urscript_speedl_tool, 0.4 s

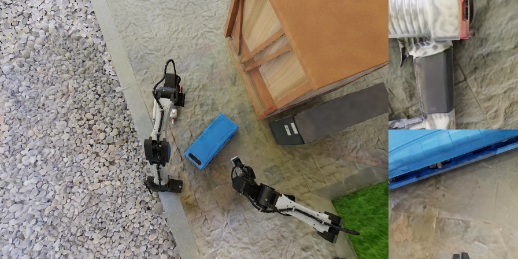R 205 1030 -48, -26 83 50, 88 -1 48, 0. L -103 1074 308, 7 98 16, 99 -5 -11, 68. Camera 1192, 0 99 14, 100 0 0

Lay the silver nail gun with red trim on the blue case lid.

speedl(in_tool([0.000, 0.000, 0.001, 0.00, 0.00, 0.00]), a=5) # right
rq_move(255) # right
speedl(in_tool([0.000, -0.002, 0.001, 0.00, -0.01, 0.00]), a=5) # left
rq_move(71) # left
